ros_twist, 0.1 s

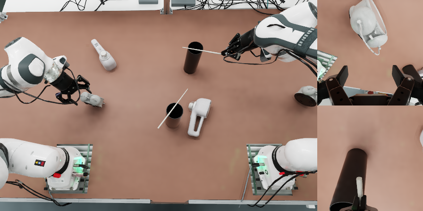R 468 -262 275, 15 49 -86, -97 24 -4, 5. L 282 407 193, -25 -37 -89, 62 -77 15, 83. Camera -41 36 1041, 32 1 -95, -1 -100 -2

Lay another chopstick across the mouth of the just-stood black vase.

right_twist: {linear: {x: 0.080, y: 0.100, z: 0.000}, angular: {x: 0.02, y: 0.01, z: -0.88}}
right_gripper: {position: 0.000}
left_twist: {linear: {x: 0.073, y: 0.216, z: -0.071}, angular: {x: -0.27, y: 0.07, z: 0.98}}
left_gripper: {position: 0.083}
